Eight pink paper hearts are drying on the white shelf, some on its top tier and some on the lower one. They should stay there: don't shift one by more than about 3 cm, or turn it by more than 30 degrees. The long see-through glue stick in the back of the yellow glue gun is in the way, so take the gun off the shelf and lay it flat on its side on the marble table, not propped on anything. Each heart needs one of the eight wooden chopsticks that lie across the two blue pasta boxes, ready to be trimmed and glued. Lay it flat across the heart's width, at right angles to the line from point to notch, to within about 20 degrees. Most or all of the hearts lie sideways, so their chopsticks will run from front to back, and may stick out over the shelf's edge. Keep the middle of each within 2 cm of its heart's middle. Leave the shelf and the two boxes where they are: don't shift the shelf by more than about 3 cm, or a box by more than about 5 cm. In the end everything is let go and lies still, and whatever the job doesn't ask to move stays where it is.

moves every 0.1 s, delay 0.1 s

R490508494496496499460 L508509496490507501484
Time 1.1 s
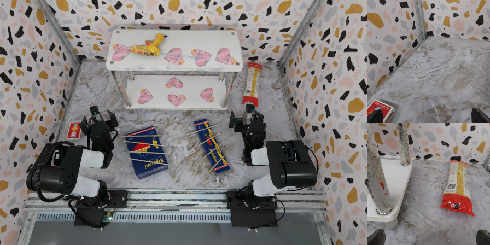C563 R572710376500526597600494502095 L409707369457523588590510542095

R480515488491491497460 L515518493480513502484
R468518481489486496460 L521503493480519502492
R458516477488482495470 L524487496483521501500
R450515472488478495479 L526468497487524500500
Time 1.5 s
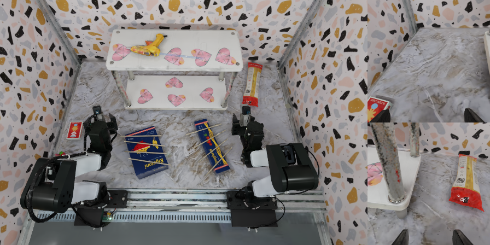C563 R564713372491533594599492513032 L413705367470533589595515527080

R446516467487476494494 L529458496488525500500
R443517462486474494500 L531451494487528500500
R442518458485473493500 L534447493486529500500
R442516454485471492500 L535443493486531500500
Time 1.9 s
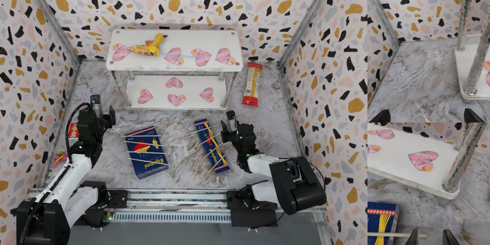C563 R546715362468543585591490539026 L421684369491536593599515504080

R441512453486471492500 L537442492486532500500
R441504453487470492500 L538442495487533500500
R441499452488470492500 L540445499487534499500
R444496450488470492500 L541450504487534498500
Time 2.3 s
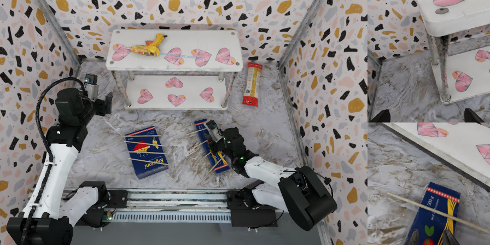C563 R526716348447555565573491568026 L430659371518542589595515474080

R447496448488470492500 L541452507488535497500
R451494447488472492500 L542458513489535496500
R453493447489472491500 L542463516490534495500
R457494448490474491500 L541473519491533493500
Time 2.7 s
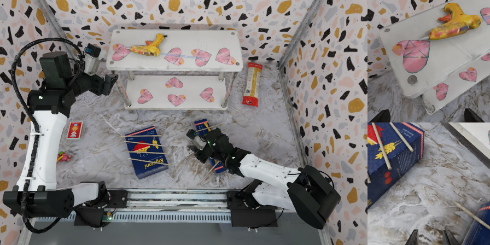C563 R507713333434563540548494588026 L441641379545548575583509445080

R461494451491476491500 L540479521492532492500
R468494456492479492500 L537486522494529492500
R471493461493481493500 L534489522495526492500
R477493470495485495500 L526493518498520493500
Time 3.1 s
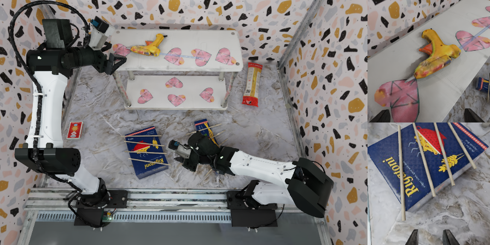C563 R493710319431570518524498597026 L451635393567548557565501424080

R480493477497488496500 L522493515500516494500
R489495486498492497500 L515496504500511496500
R494496492498495498500 L511495498500507497500
R498497495499497499500 L508497493499505498500
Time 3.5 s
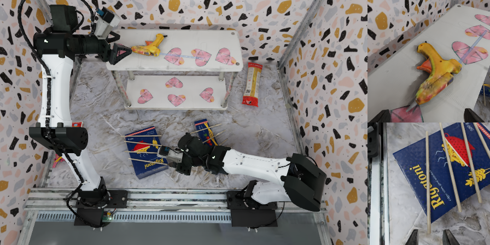C563 R490709315432572512517499599026 L453634397572546552559499419080

R498497496 L507496494500504498500
R497496496 L507496495500504498500
R497496497 L507497496500504498500
R496496497 L506497497500503499500
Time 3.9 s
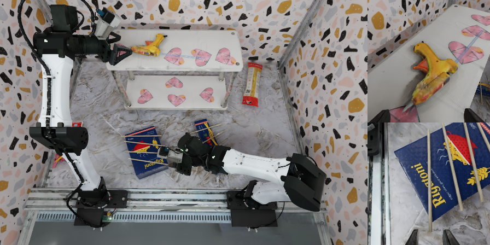C563 R490709315433573511516500599026 L454634396573546550557498418080

R497497498 L503499499
R498499498
L500503501
L499502501
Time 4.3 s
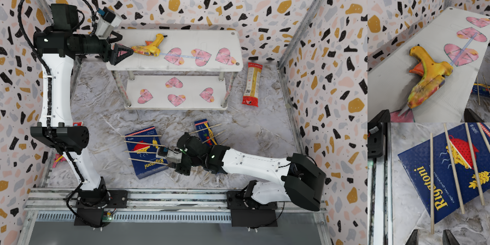C563 R490708314432573510515500599026 L455633395575545549556498417080

hold
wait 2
R495502504501500502500 L502505503501502500500
R491504506502500504500 L505510506501505501500
R490510507502500504500 L510517510500507501500
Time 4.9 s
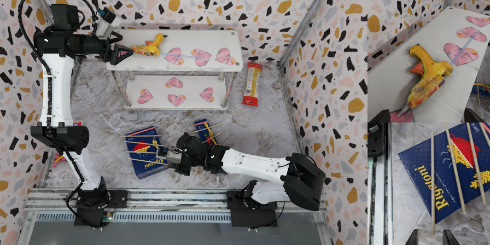C563 R489709314432573510515500599026 L456634396575545548554499416080

R491515507501500504500 L514522513499508501500
R497521504500500502500 L517522511499508502500
R501526502500500500500 L518517509499508502500
R503522500500500499500 L517512508501507501500
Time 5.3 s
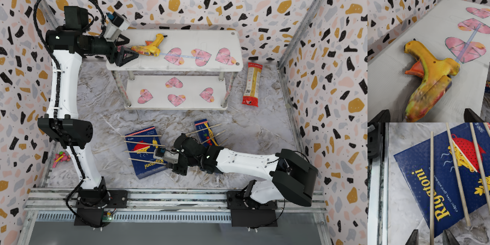C563 R487714315432572509514500599026 L460642401578548541548497412080

R503517501 L516510507501507501500
R503510502 L512509504500505500500
R503507502 L509506504500504500500
R504506502 L505504501
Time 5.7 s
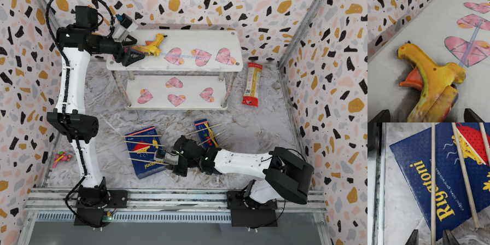C563 R487717315432573509514500599026 L464646403580548537543498410080

R504506501 L503500500
R504506502 L502499498
R504506501 L502499498
R504506501 L502499498
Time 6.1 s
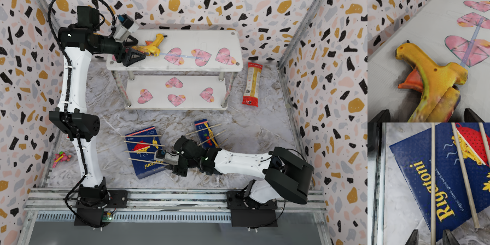C563 R486717315431572510514500599026 L465646403580548536542498409080

R504505500 L502500499
R504505499 L502500499
R504505499
R504505499
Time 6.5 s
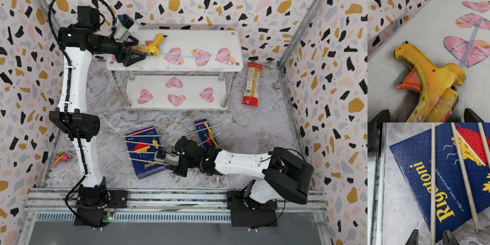C563 R486717315430571510513499599026 L465646403580548535542498409080

R504505499498501497500
R504504499498501497500
R503504499498501497500
R503504499498500497500
R503504499
R503504499
R503504499
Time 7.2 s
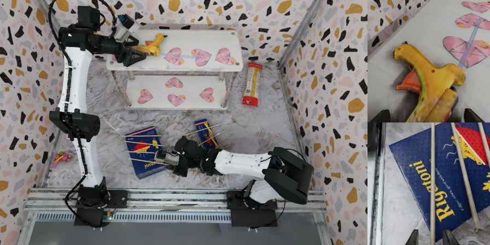C563 R487718315431572510514500599026 L465646403580548535541498409080

R502503499
R502503499
R501502499
R500502498
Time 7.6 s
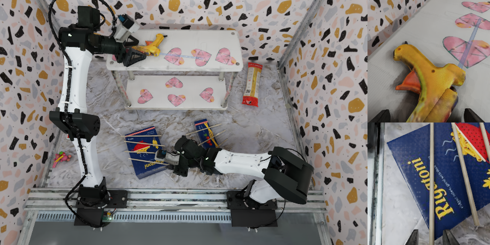C563 R488719315432573509514501599026 L465646403580548535541498409080

R499500498
R495494501502500504500
R491487503503500507500
R490486504504500507500
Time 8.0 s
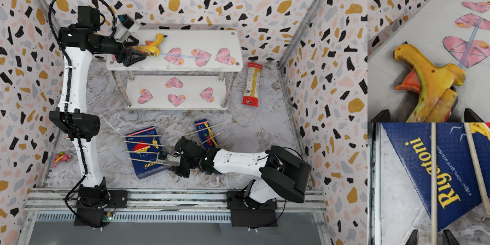C563 R490722314436577507515503599026 L465646403580548535541498409080

R490485504504500507500
R493487503503500506486 L500500500501500500490
R495490502502500504486 L501499499501500500490
R498494500501500502480 L501500499501500500484
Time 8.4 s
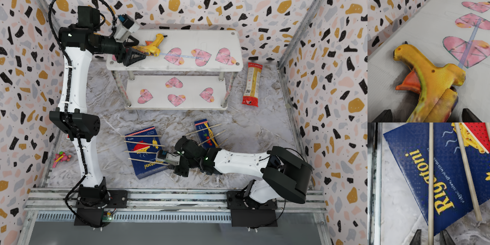C563 R488719315433574509515501599013 L465646403580548535541497409071

R498496500500500501487 L501497497501500500489
R500498499500500500500 L500497495500499501484
R502500498499500498500 L500496493500499501489
R503495498 L500496492499499501484
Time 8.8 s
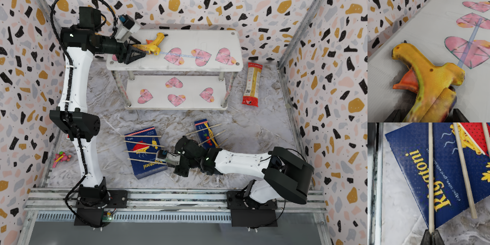C563 R488719315433573509514501599004 L466647404581547535541499409050

R504491498499500497497 L499496492499499501489
R500482500500500499497 L499497492499499501484
R496475502501500501497 L499497491499498501489
R496481502 L498497492499498501463
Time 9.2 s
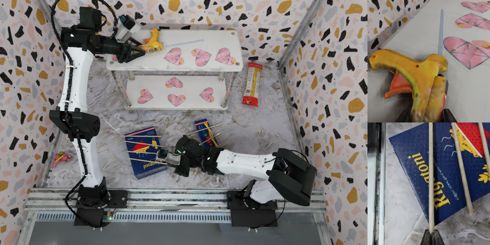C563 R488715315432572510514500599004 L466647404581547535540499408034

R499490501 L498496492498498501466
R502499500499500497497 L498496493498498501467
R502501499498500497497 L499495493498498501467
L499493493498498500490
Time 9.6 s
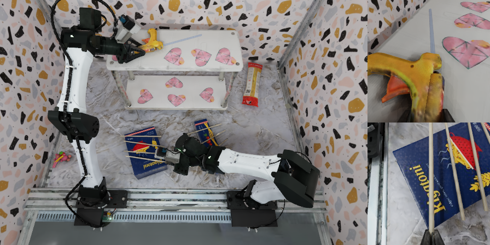C563 R487712315431571510514500599004 L466647404581547535540499408033

L500491493498499499490
L500485493499499497490
L500479495501499495490
R501502500 L499475498504499494490
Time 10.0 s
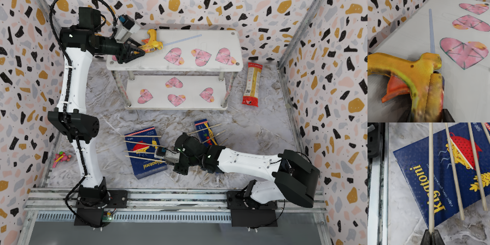C563 R487711315431572510514500599004 L466645402581547535541496409033

R501502500 L499471499506500494490
L499472499508500494490
L499475499508501495490
L499485500505501496490
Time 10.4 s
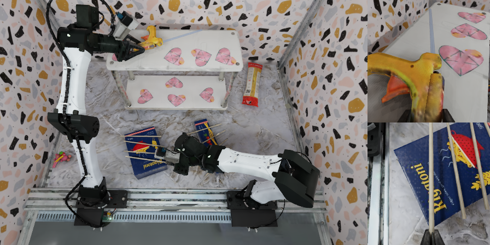C563 R488712315432573509514501599004 L467643402582544535542495409033

L499482499506501497490
L499482498506501497490
L499482499506501498490
L499484499506501498490
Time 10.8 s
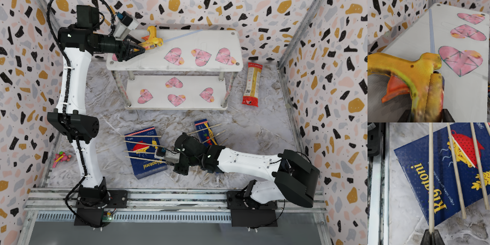C563 R488712315432573509514501599004 L467641402583543535541495409033

L499487499505501498490
hold
L498502501
hold
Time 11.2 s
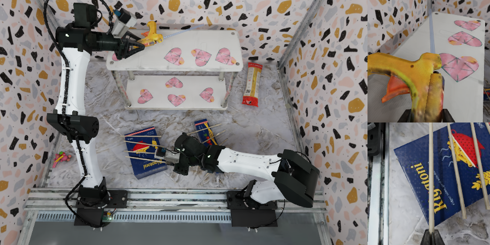C563 R488712315432573509514501599004 L467639402584540536540498409033

hold
L500498498
L500498498
L500497498
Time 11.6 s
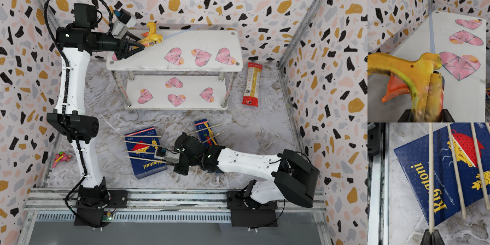C563 R488712315432573509514501599004 L467639402584540536540497409033

L500497498
L500497499
L500498499
hold
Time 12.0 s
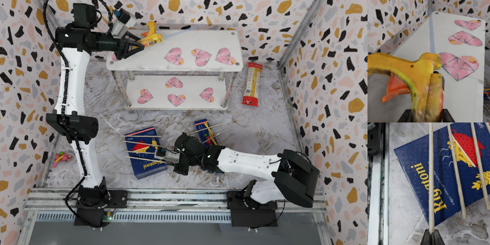C563 R488712315432573509514501599004 L467638402584540536540498409033

hold
R503497501500506499497 L489498496500497501490
R508495501500511499497 L478496492501496502490
R513490504500517499497 L459492487501491502490
R517485505501520499497 L446488484503488502490
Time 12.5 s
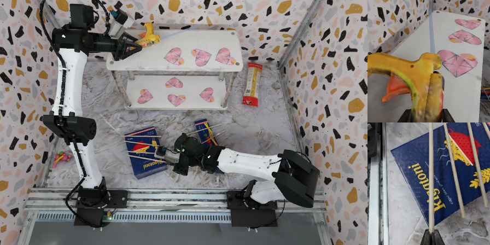C563 R488711315432573513520501598004 L461637400582540540544497410033

R523486510501525498497 L437489481503485501490
R527490514501528497497 L434489481505484500490
R530493520500531496497 L432491482506482499490
R532493524501532496497 L432493483507481498490
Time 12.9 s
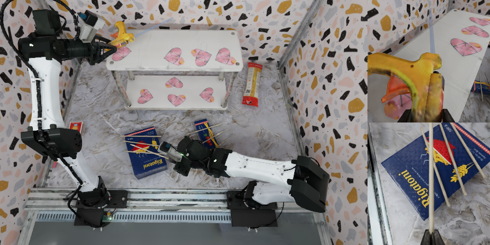C563 R492705318436572528541501591004 L438633392572539557562499421033

R533492528501533497497 L434496486508479498490
R533489532502534498497 L436498488508479498490
R533488537503534499497 L440507493507478498490
R534488541503534499497 L441515497505478498490
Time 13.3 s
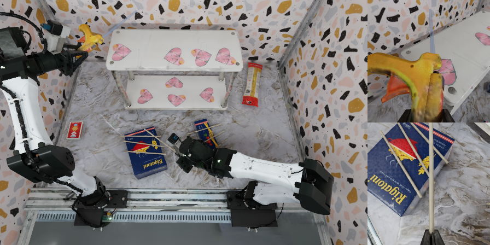C563 R499703325447573544565501576004 L416632385556534576580503440033

R536490546503534499497 L448529503503478500490
R536491548503533499497 L452537510501477502490
R536496551503531498497 L461552516500478504490
R537499552502529498497 L466561519499479505490
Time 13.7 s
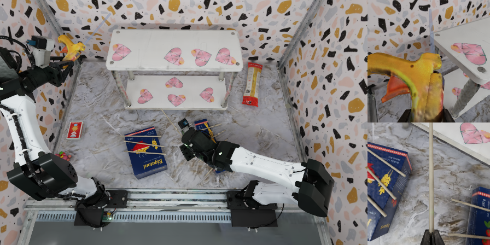C563 R507699339462571560585502552004 L403645384541534585590500457033

R537501553502527498497 L476569523500481505490
R536500553502524498497 L484571526501483506490
R534501554503522499497 L493570530504485507490
R532500555503520499497 L499566533506486507490
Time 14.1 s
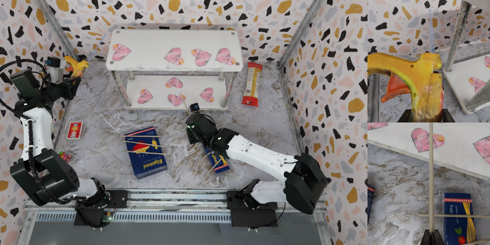C563 R517701356479572566596501529004 L401672387528540587595498470033

R531502554504517500497 L500567536507487507490
R530502552504515500497 L501573537506487505490
R528505547504512500497 L503578531503487503490
R524507543503510499497 L505579525501488502490
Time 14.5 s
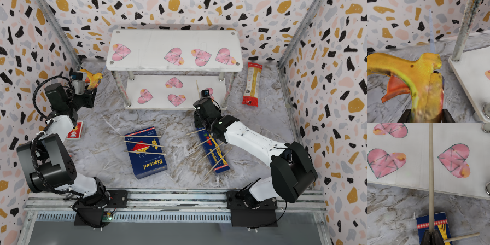C563 R528703372492571569599501510004 L407699394522542588597499476033

R518508537503507500497 L505567519501490502490
R514508533503505500497 L504556515502491503490
R509512523502503499497 L499541511503493503490
R506516515 L496534508503494503490
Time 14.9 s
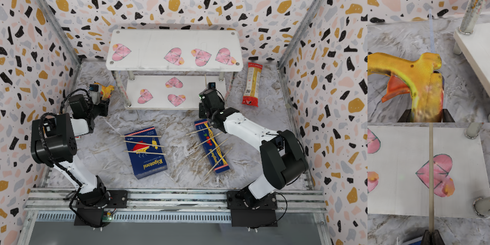C563 R533708382497571570600502503004 L412721397519547586598497480033

R504516508500500498497 L493528505502495503490
R505515504 L494526502500496502490
R507512501499501497497 L496523500499496502490
R507509499499501497497 L496522499498496502490
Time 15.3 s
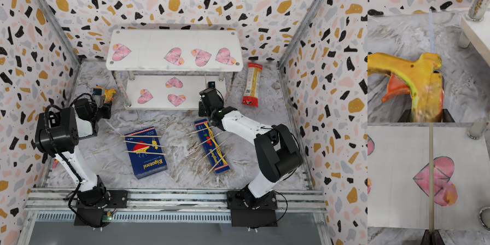C563 R532711385496571571600503503004 L411727398517546587598498482033

R507509498499501497497 L496519499498497502490
R507507497499501497497 L497517499498497502490
R507507497499501497497 L497515499498497502490
R507508497499501497497 L497514499499497502490
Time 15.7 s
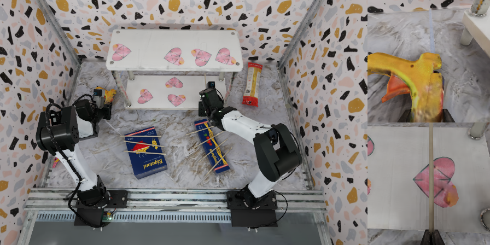C563 R532711385496571571600503503004 L411728398517546587598498482033

R507508497499501497497 L497514499498497502490
R507506498499501497497 L497515498498497502490
R505503500 L498513498498498501490
R503500501 L499508498
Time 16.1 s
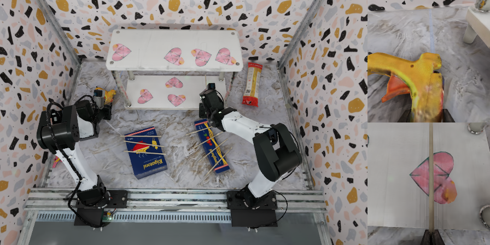C563 R533713384497572570600501503004 L410731397515547587599498484033

R502500500 L500502500
hold
hold
hold
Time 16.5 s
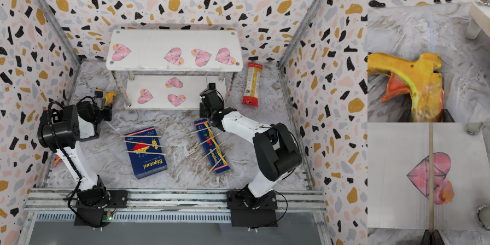C563 R534713385498571570600500503004 L410731398514547587599499485033

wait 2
R501505499495500500497 L500499500
R502510499491500500497 L500498501501500500490
R502513499491500500497 L500502501500500500490
R499510501493499502497 L500507500
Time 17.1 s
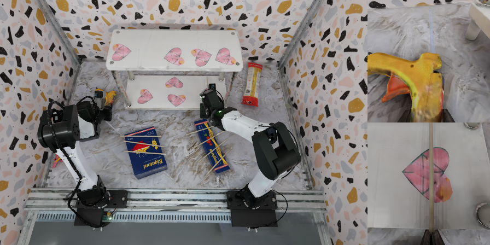C563 R536716384501575566600498501004 L410731398514546588599499485033

R497506499495499502497 L500508499499500500514
R496504500497499502497 L500506499
R496501500498499502514 L500501499499500500517
R495499500498499503506 L501503498498500499505
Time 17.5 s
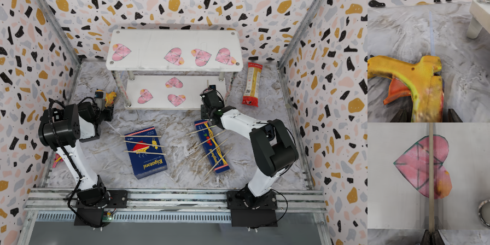C563 R536719384501577563600497502006 L410732398514545588599500485048

R497498498498500502516 L502507495495500499514
R498498496497500502509 L502509492493500498512
R499494490496500501509 L503503488491500498507
R500490485496501501500 L503497484490501497500
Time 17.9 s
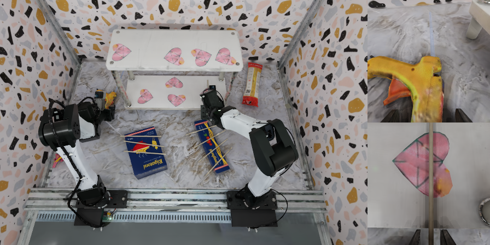C563 R537719383502578562600496502022 L410733397514548587599499485061

R497479482499499502500 L505479480492504499500
R495466481503498503500 L507465477494507501500
R499464477505496502500 L514470468491514504460
R504469473504494501500 L520482460488520506460
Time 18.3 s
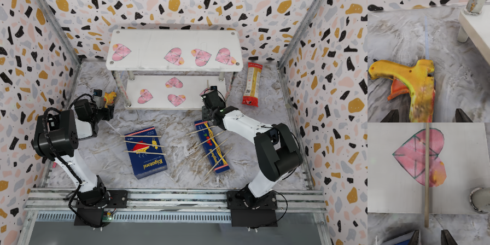C563 R537713379500577563600498503023 L412721394517548586598501479043

R517479471503493499500 L525498450483527508475
R524484471502492498500 L530506443480532509495
R532487475501491499500 L534505439479537511500
R539487480501492500500 L536498438481541512500
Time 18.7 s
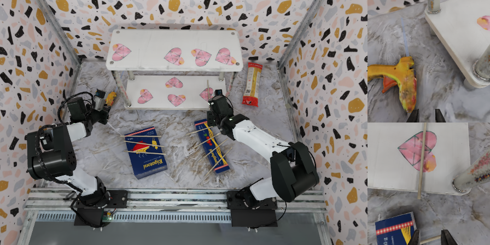C563 R544708370498575566600496508023 L418718382532561573589509454018

R544488484501492502500 L535492439483543512500
R545490485501492502500 L536492435483545511500
R546490488501492503500 L536494433481546509500
R544491490501492503500 L536494432481546508500
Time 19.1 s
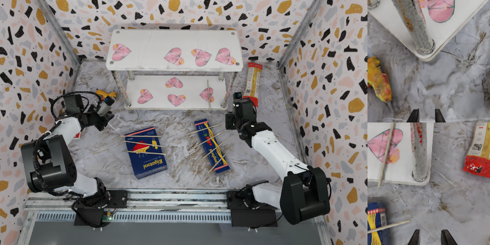C563 R564705366499573568600496506023 L425714369545574550562515423018

R543491491502493503500 L536492435482544506500
R540492492502494504500 L533492437482541505500
R536493492502495504500 L528494443482535504500
R532493494502496504500 L523496449482530503500
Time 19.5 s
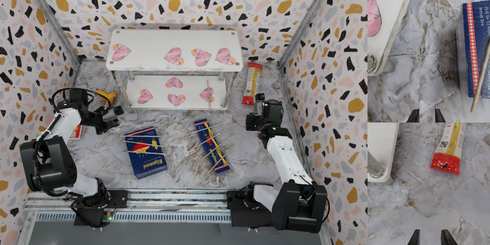C563 R584703364502573569600496501023 L435711357552582523524512404018

R523492496502497504500 L517497457484522502500
R517491499502497504500 L512496463486516501500
R505491501502496504500 L507495470489509499500
R498490503502495503500 L505495476490505499500
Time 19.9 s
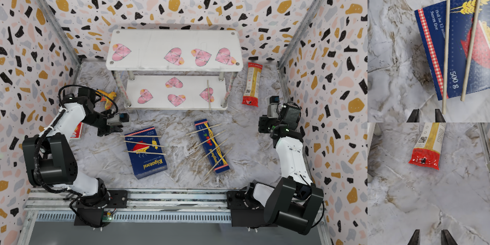C563 R594704362503573568600498498023 L438711351551585508505507400018

R493488504503495503500 L503495480491503498500
R493488504503496503500 L503495482491502498500
R493488504503496503500 L503495483491501498500
R494489504503497503500 L503495483491501498500
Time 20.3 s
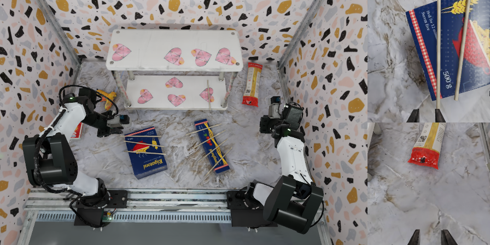C563 R593704362501573568600499500023 L438710350551585507503506400018

R495490504502497502500 L503496484492500498500
R497494502 L503498485493500498500
R498497500 L502499488494500499500
L502499492496500499500
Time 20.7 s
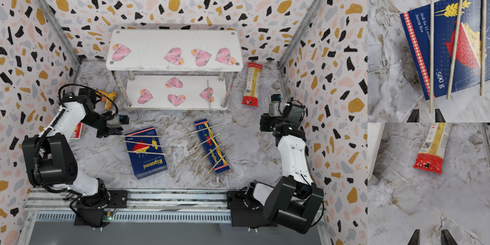C563 R592701363498571570600500502023 L439710347552585502503501400018

L501499495
L501499498
hold
hold
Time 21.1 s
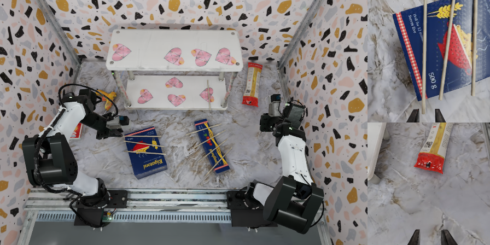C563 R592701363498572570600501503023 L439710346552585500503498400018

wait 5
L499504506502500500500
L498508512504500500500
L498515512504500500500
L499521509
L500525502500500500500
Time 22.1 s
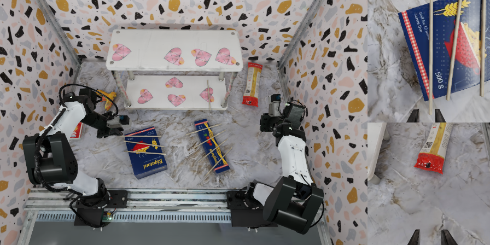C563 R592701363498572570600501503023 L439712349552585503503502400018

L501527497498500499500
L501523495497500499500
L501519495497500499500
L501512496498500499494
